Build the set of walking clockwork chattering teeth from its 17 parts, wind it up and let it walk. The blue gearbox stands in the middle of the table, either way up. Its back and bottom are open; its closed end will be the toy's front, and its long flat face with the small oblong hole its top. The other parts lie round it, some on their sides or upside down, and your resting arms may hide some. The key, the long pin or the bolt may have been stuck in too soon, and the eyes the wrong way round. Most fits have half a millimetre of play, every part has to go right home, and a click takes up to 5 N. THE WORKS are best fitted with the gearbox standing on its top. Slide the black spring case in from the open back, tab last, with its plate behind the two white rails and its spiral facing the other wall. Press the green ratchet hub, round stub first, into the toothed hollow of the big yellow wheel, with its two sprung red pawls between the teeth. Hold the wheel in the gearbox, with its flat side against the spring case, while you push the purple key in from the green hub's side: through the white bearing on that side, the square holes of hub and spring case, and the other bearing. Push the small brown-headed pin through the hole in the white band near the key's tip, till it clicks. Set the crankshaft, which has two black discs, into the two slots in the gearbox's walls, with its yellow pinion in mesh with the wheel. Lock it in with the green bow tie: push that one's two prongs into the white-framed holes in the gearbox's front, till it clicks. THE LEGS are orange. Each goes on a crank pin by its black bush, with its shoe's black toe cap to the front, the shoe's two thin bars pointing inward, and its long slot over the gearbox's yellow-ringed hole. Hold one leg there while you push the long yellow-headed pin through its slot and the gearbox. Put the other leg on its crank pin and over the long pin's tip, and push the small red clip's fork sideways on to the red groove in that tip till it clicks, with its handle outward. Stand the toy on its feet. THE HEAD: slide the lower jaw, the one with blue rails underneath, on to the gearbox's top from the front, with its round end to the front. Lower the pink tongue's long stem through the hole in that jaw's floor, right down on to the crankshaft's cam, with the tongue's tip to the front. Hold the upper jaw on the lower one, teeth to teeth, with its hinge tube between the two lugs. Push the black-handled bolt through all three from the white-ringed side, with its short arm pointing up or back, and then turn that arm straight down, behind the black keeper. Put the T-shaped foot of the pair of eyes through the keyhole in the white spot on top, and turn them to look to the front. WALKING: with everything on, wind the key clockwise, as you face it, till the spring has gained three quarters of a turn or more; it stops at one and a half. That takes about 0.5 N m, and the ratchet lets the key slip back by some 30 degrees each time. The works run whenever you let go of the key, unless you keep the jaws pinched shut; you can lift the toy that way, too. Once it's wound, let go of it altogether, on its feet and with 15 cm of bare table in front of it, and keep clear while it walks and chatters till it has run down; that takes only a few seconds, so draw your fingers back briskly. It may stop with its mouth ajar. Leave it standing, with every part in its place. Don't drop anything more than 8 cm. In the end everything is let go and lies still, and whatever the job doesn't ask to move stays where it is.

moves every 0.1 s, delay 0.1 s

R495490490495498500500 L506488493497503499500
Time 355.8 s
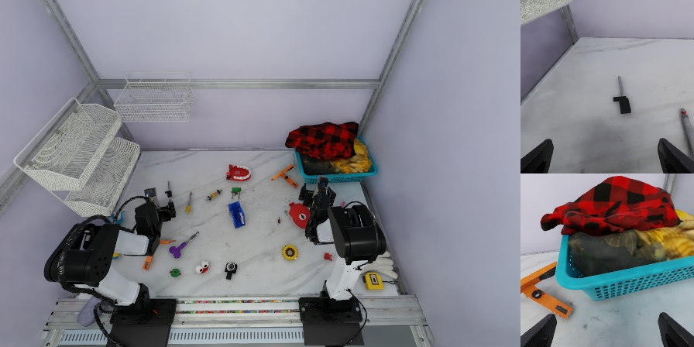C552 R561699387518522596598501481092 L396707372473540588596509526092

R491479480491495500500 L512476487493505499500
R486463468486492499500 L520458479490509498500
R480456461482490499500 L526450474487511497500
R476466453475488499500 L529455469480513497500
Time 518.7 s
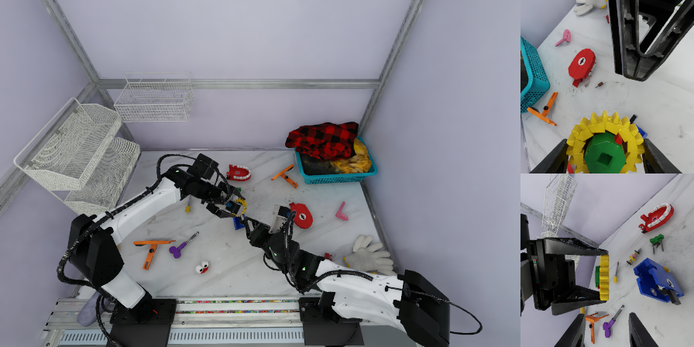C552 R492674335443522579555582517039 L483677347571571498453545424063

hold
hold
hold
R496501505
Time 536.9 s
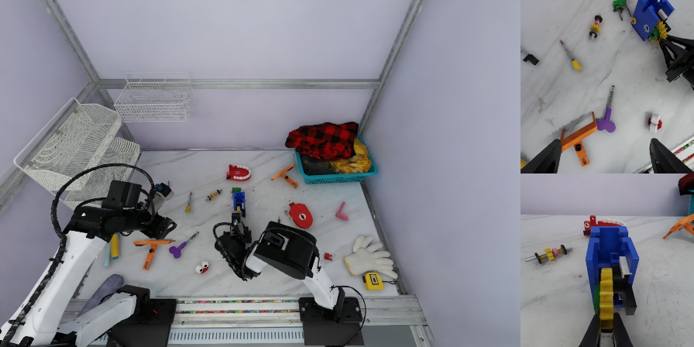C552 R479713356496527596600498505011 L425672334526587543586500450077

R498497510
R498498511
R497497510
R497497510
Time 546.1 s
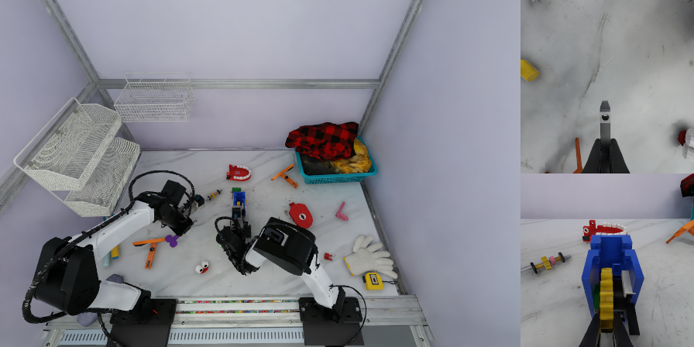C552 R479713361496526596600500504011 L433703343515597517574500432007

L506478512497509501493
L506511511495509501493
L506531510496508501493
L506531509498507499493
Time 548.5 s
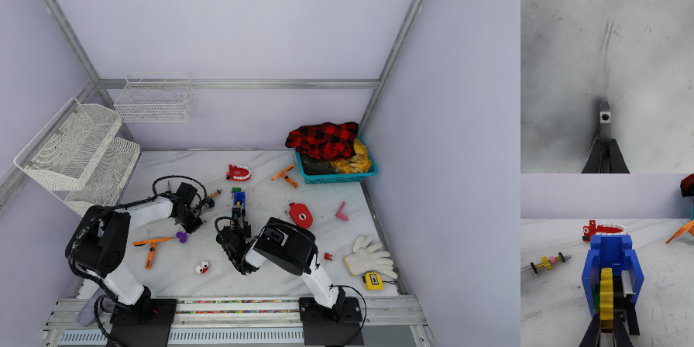C552 R479713361496526596600500504011 L437723352515598513566500425007

L501504499
L501502499
hold
hold
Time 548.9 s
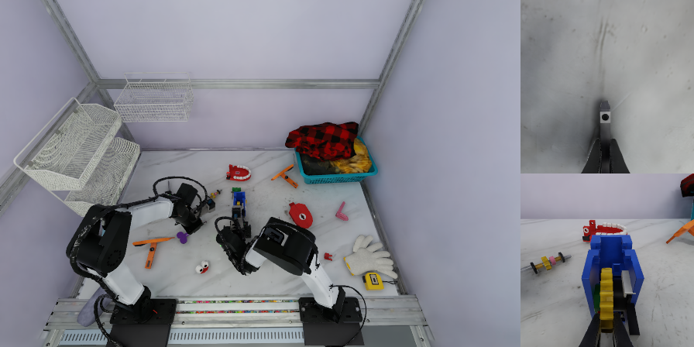C552 R479713361496526596600500504011 L437724351516598513564499423007

hold
L500500500500500500516
L500500500500500500516
L500500500499500500513
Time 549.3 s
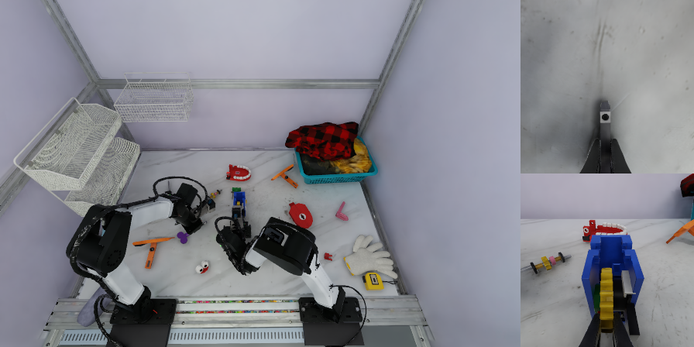C552 R479713361496526596600500504011 L438724351517598513564499423015

hold
hold
hold
hold
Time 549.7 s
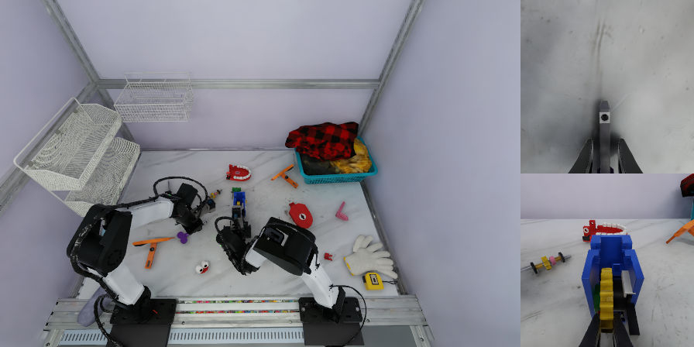C552 R479713361496526596600500504011 L438724351517598512564499423021

hold
hold
hold
hold
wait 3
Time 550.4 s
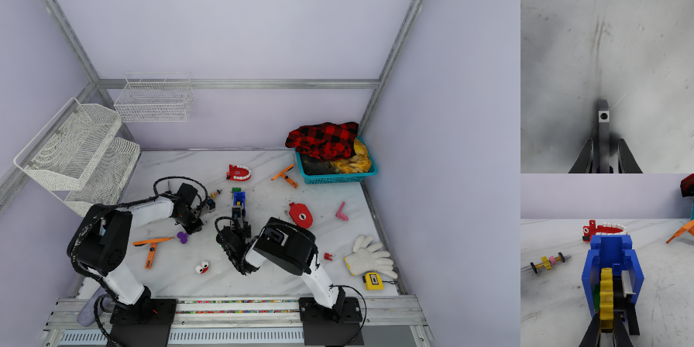C552 R479713361496526596600500504011 L438724351516598511564498423021

L498489500
L497480499
L491473493502500499500
L486469489504500499500
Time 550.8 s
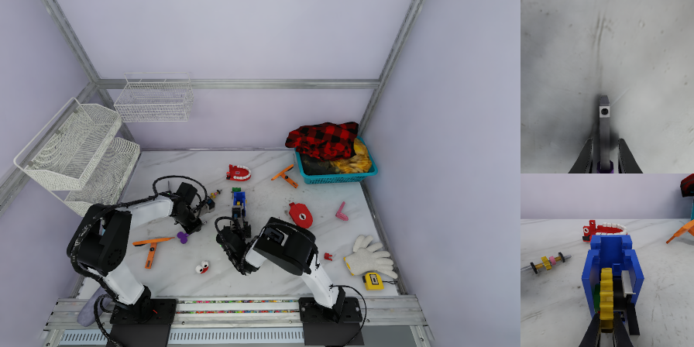C552 R479713361496526596600500504011 L437723350516598510564497423021

L478473481505500498500
L475484475503501498500
L475495470
L482499475
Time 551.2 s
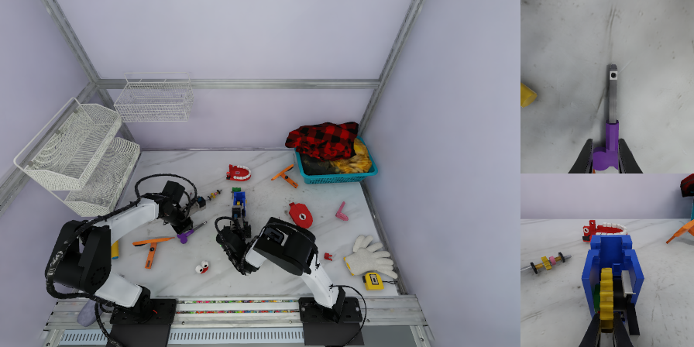C552 R479713361496526596600500504011 L430715347518597515566500425021

L487498480501502499500
L490498483502502498500
L491498485
L493498488
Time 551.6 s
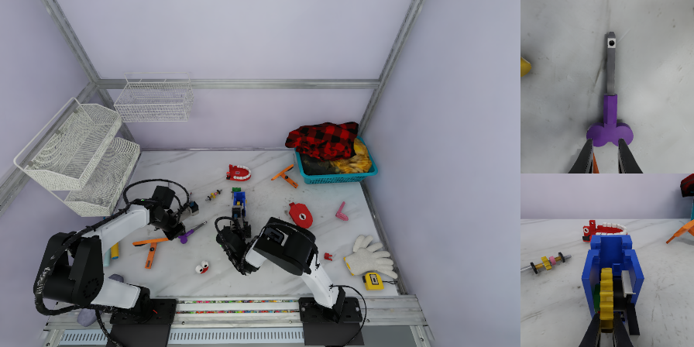C552 R479713361496526596600500504011 L425714342518597515565499424021

L494499488
L494499488
L494499488
L495499488
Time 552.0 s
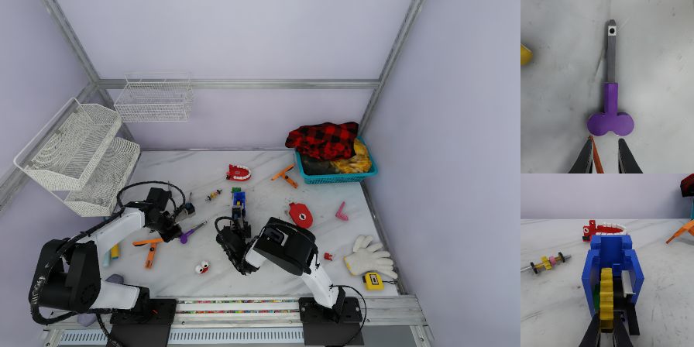C552 R479713361496526596600500504011 L422714340519597515565499424021

L497500490
L499501491
L500501493
L501501493
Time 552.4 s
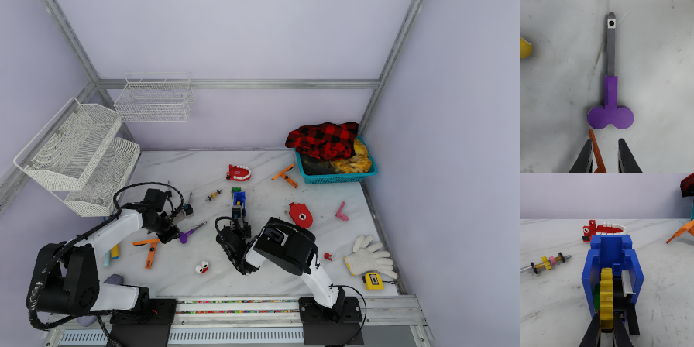C552 R479713361496526596600500504011 L421713339519597515565499424021

L500501494
L501500495
hold
hold
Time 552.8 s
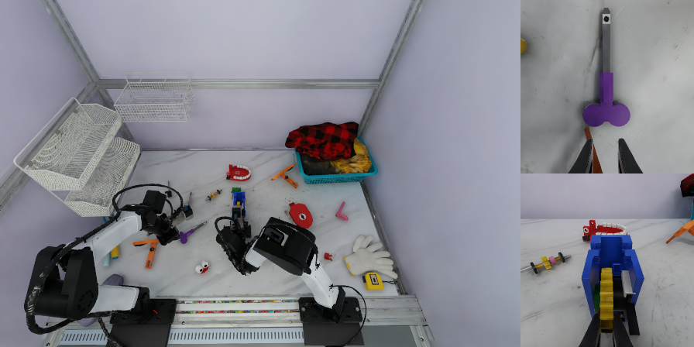C552 R479713361496526596600500504011 L421714338520597515564499423021

hold
hold
hold
L500500501501500500540
L500500501501500500540
